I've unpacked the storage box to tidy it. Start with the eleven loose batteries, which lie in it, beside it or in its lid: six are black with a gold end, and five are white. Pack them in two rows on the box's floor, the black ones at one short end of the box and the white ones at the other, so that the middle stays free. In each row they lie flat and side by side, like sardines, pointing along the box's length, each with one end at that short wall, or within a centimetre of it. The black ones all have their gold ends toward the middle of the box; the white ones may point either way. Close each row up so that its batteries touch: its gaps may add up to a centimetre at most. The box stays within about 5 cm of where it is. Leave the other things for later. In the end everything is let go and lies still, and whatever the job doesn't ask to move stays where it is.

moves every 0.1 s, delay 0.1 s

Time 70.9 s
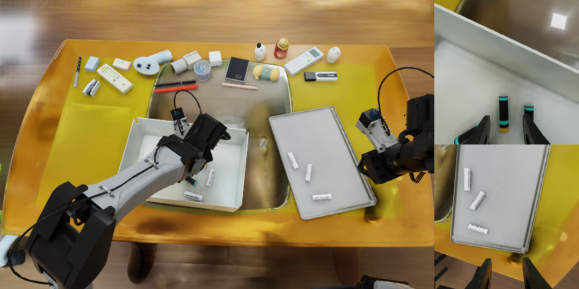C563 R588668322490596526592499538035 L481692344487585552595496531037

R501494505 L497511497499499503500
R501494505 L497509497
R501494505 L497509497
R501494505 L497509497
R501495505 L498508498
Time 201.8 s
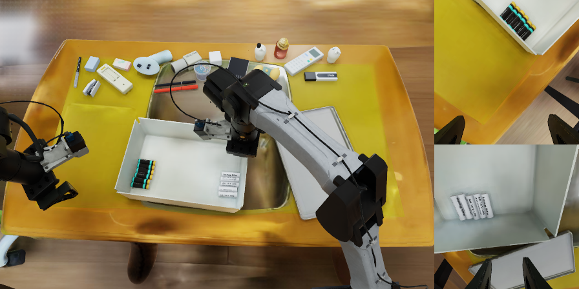C563 R519675336506600504520495598035 L416666315524596517558500419092

R542478490501497510500
R543480489501496509500
R542482488501495509500
R542486488502495509500
R542489487502494508500
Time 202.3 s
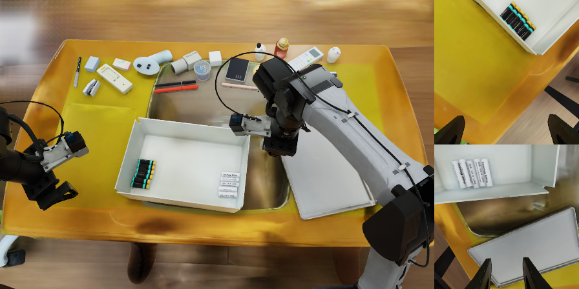C563 R537668334495600503521498598035 L416666315524596517558500419092

R543490486502494508500
R542491486503493508500
R542493486503493508540
R541494486503492508540
R540495486503492508536
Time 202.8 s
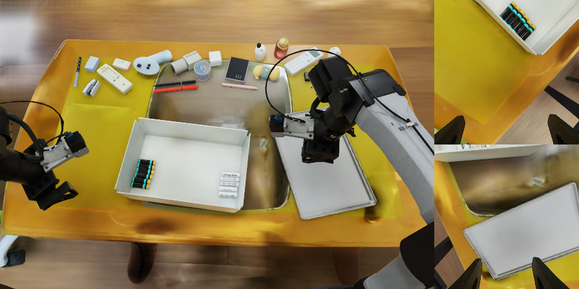C563 R557665330486599504519499598075 L416666315524596517558500419092

R540497485504492508517
R539497484504492507508
R538497483503492507500
R536498484503492507500
R531500484502492506500
